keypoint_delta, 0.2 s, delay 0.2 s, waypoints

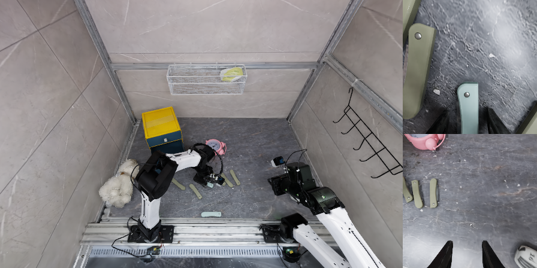R 323 707 324, -16 77 62, 97 0 26, 34. L 21 860 381, 22 97 -12, -47 0 -88, 41. Camera 875, -1 76 65, 100 1 0

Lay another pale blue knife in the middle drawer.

R499500500506502501498502498 L499501500516499527486499472
